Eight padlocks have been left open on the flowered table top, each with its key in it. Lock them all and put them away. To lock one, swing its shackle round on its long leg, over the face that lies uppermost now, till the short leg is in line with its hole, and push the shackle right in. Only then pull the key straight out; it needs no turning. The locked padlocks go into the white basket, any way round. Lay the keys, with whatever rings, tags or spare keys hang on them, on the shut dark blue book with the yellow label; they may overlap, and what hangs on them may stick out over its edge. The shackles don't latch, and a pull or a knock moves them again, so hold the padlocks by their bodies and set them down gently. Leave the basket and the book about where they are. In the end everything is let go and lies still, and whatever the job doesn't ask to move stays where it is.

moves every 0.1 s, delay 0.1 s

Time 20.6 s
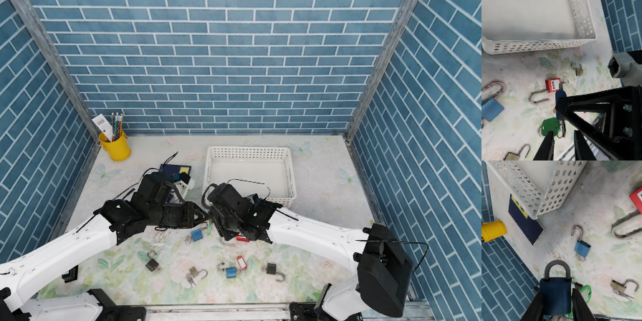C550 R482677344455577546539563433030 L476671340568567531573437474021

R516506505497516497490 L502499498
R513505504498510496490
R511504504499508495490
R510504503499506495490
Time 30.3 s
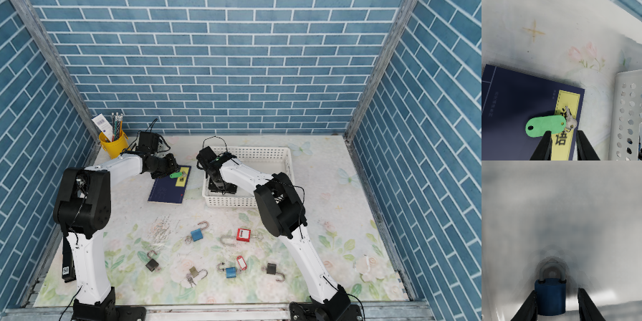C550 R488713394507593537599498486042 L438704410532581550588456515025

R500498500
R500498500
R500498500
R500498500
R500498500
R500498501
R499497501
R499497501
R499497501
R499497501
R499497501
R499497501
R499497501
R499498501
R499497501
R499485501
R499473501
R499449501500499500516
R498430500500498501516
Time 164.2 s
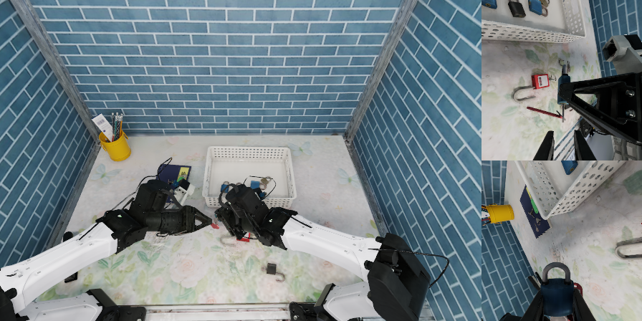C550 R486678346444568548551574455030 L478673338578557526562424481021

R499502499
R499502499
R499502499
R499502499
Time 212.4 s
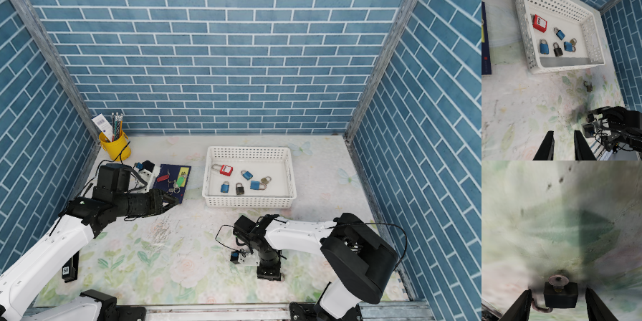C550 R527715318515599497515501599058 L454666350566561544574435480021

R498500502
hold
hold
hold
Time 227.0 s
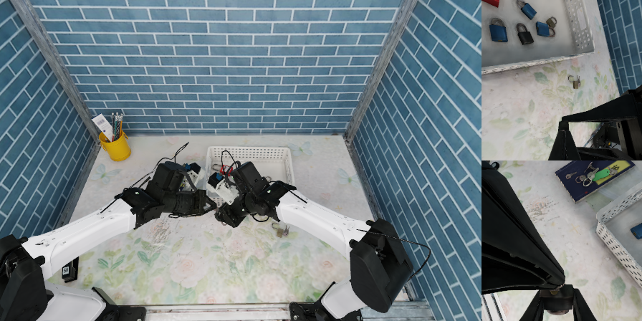C550 R486678347439577519554522581031 L483672351570565530571434476002

R498498500 L499503498498502500499
R498498500 L496503497497503501499
R497498501 L492498500496503501499
R497497501 L490493501496504501499
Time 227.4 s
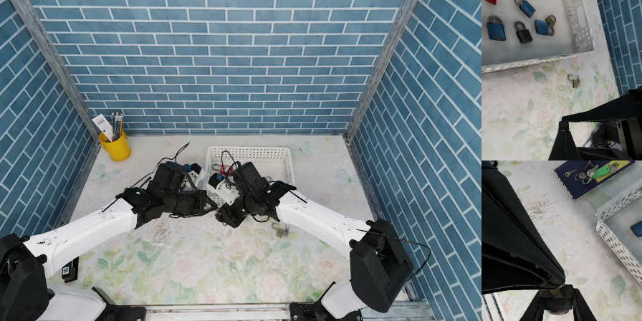C550 R487678347439577519554523581031 L483673351571565529571434476001

R497498501 L489485508499502501499
L489479514503500500499
R502503497 L491480513504500500499
R504505495497500498490 L492481512504500499499
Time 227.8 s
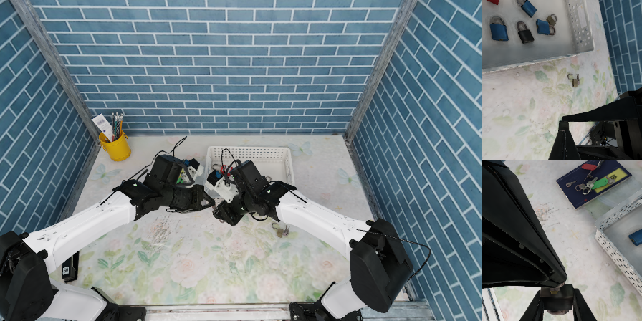C550 R484676348436574522553522582031 L481670352570566526571434477001

R506507494496500497490 L494483510504500499499
R505506495497500497490 L495488507503500499499
R503504497 L497493504
L495498502
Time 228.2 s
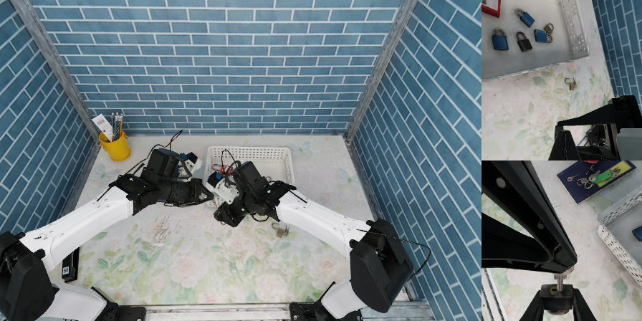C550 R486677347437576519553524581031 L480666355572564528570433475001

L494499502
R500499502 L494499502
R500499502 L495499501
R500499502 L497500500
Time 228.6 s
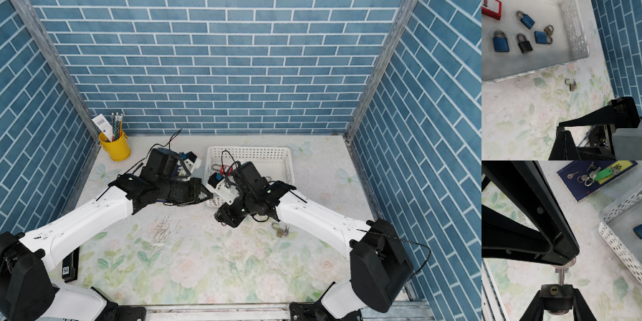C550 R486677346438576518553524581031 L480666356571564529570433475001

R500499502 L498500499
R499499502 L498500499
R500500502 L498500499
R500499502
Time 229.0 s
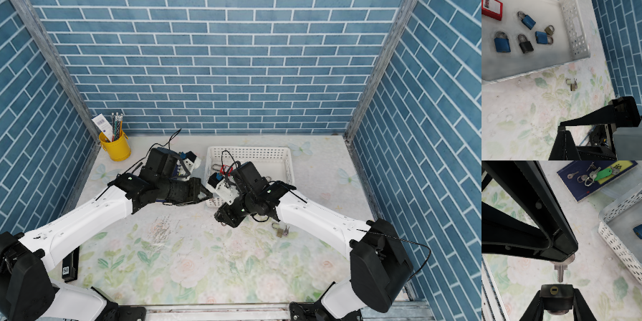C550 R486677346438576518553524581031 L479666356571564528570433475001

R500499502
R500500502
hold
hold
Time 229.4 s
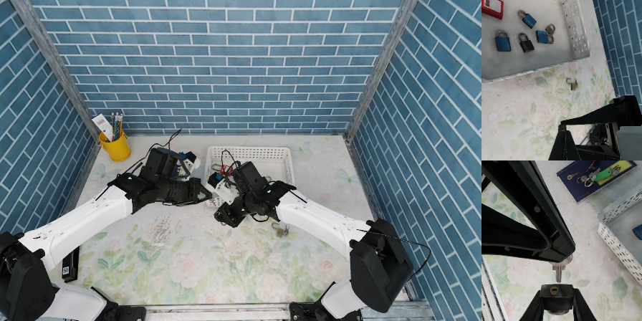C550 R486677347438576519553524581031 L479666355571565528570434475001

hold
hold
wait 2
R506502511503499498490 L492504506501498501499
R512504523505498496490 L484510511501496501499
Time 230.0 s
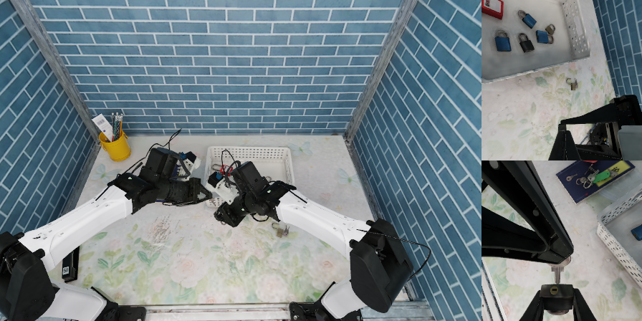C550 R486677347438576519553523582031 L479666356571565528571434475001

R523507546512494489490 L467522522501492504499
R532510566517492483490 L456534529500489506499
R538510579522487475490 L447543535500485508499
R542510580524482469490 L444548539499483510499
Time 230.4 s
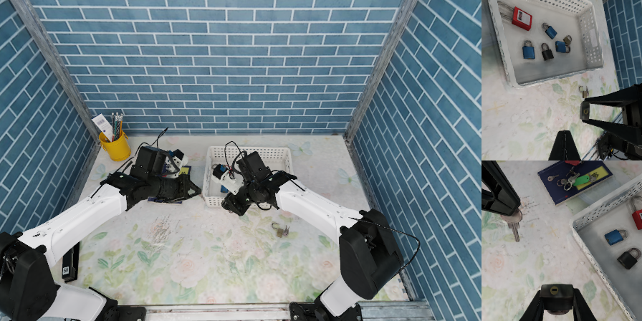C550 R492679361444579526552509585031 L468670363566566536575436483001

R545512579522478463490 L443553541498482512499
R548514578520475459490 L442554543497481513499
R550517576515474457490 L442553542497481513499
R553519574511473455490 L441551542497481512499
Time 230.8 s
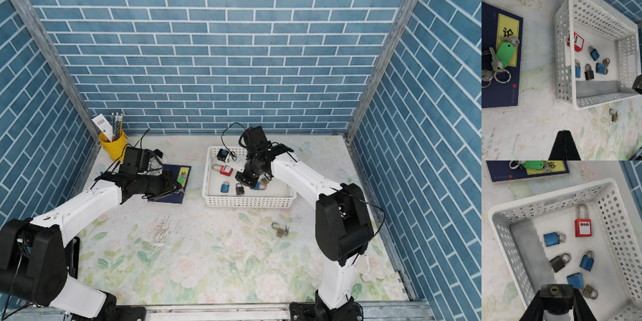C550 R504681393467585540529469590031 L447685377548574547583444503001

R551524567505475457490 L447548539498484511499
R550529559501477460490 L454543538499487510499
R542543539496480466490 L469535535500491507499
R535555523493483470490 L481531533501494506499
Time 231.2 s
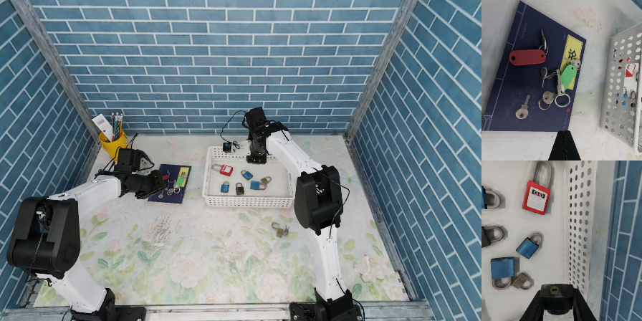C550 R514686415487588545500454589031 L432697385535580549586452518001

R525560506492488479490 L493526525502497504499
R516558500494493486490 L499524518501499503499
R511549498496496493490 L501517511501500502524
R507544500498498496490 L501511508501500502524
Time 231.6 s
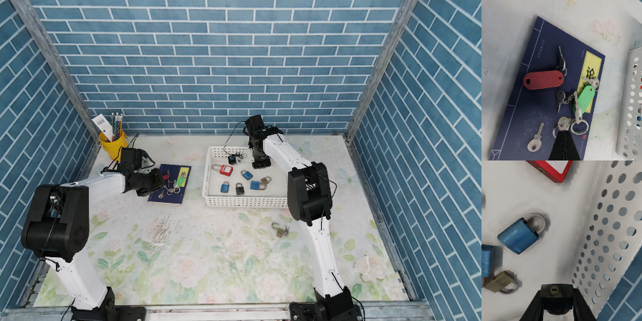C550 R520703418499592540481461590031 L429704392531580551586454520007

R506536502499499497490 L501508505501500501517
R506532502 L501509504
R506525500498500498514 L501509502
R506520498497501498512 L501510501
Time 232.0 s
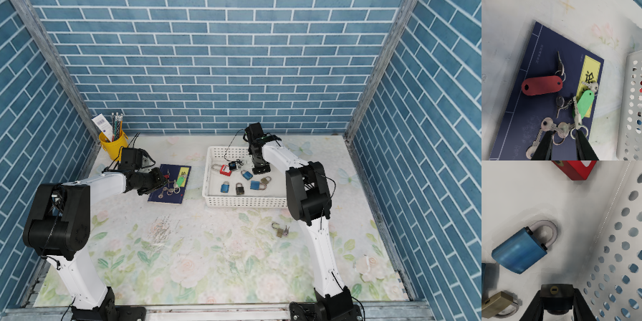C550 R519709419499591542480459589031 L429704394531579553586453520024

R507517497496501498511 L501510500
R507517495495501497500 L501508500
R508518493494501497500 L500504500
R508518493494501497500
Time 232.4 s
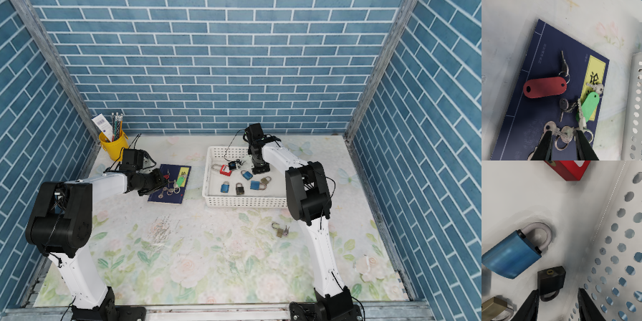C550 R519709420499590543480457588042 L429706394530580552587454520024

R507517493494501497500
R506513494495500498500
R505505496497500499500
R505503497
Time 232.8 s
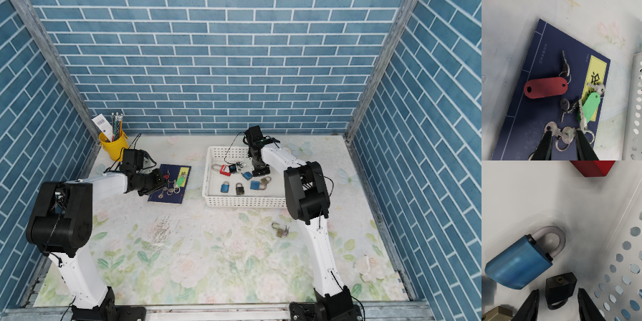C550 R520712419500591540479461590042 L429706394530580552587454521024

R504503497
R504503498
R502503498
R501503498
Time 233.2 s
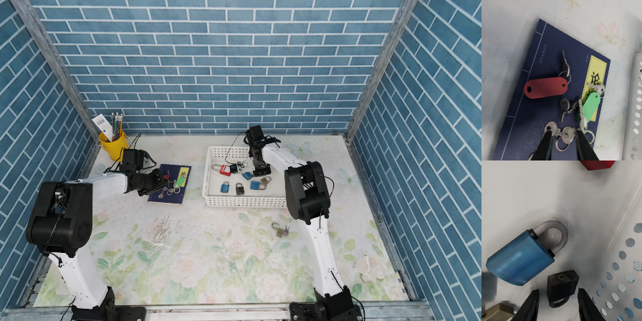C550 R521712419501592539479462590042 L429706394530580552587455520024

R499503499
R499503499
R499503499
R499502499
R499502499
R499502499
R499502499
R499502499
R499502499
R499502499
R499502499
R499502499
R500502499
R500502499
R500502499
R500502499
R500502499
R500491500 L499489496
R500479499 L497477493
R500456500499501500516 L501460482501502499500
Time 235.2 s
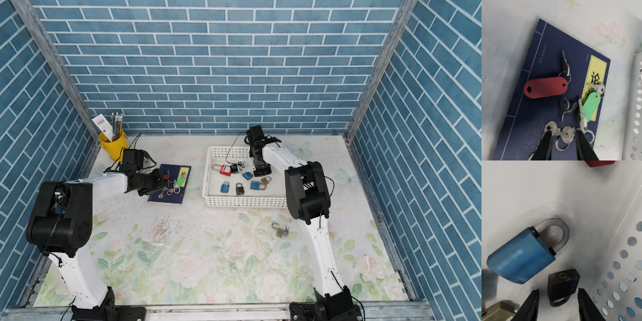C550 R521712418501592539479462590042 L429706393530581551587455521024

R500432501500501501516 L507443473504504498500
R500412500504503505509 L522436456507508496500
R501404494506505509500 L534443440508512493500
R506419475500507509500 L546460425505516491500
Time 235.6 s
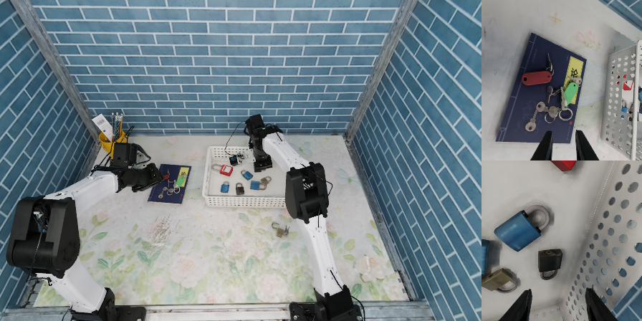C550 R521701419502593536479465591058 L431689387532577556587453515024

R508421463496508510500 L550470422504518489500
R511431447496510513500 L550471425504518488500
R513443434497512516500 L549469426504518487500
R516459422497514518500 L545469432503515487500
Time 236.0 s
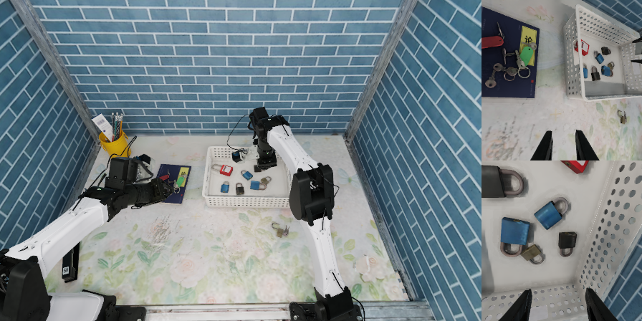C550 R526690403500597523488478597058 L448675362550567554583445491024

R513467427500516521500 L541472436501513488500
R509474435502517522500 L530482450498508491500
R507480438502518522500 L522491461496505494500
R505483438502517522500 L509501477495501497500
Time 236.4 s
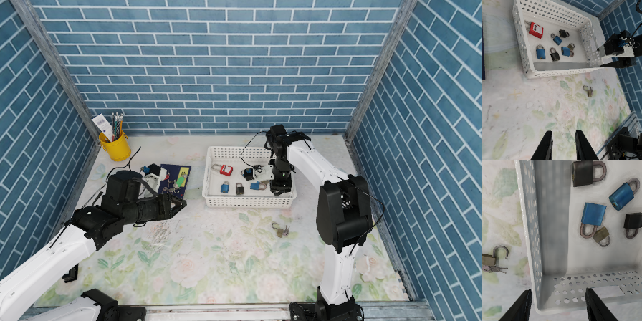C550 R534690374492599511505490599058 L461664346565559549575438476024

R505485437502517521500 L502506488495498498500
R503492445502515519500 L497507494497497499500
R501500454502514518500 L497506496498498499500
R497514474503512516500 L497505496
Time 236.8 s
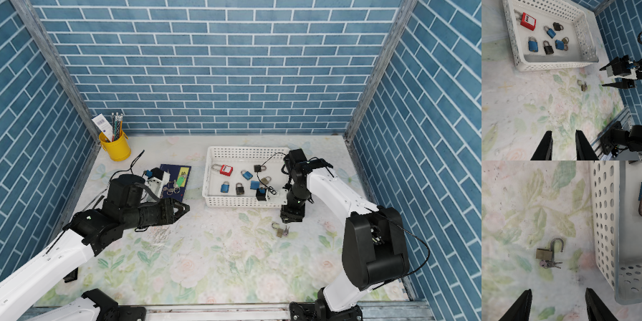C550 R539693351481598505521499598058 L462665344565560547574437477024

R494524490503511514500 L498504496
R491522506506509512500 L498503497
R490516515508507511500
R490503518509505510500
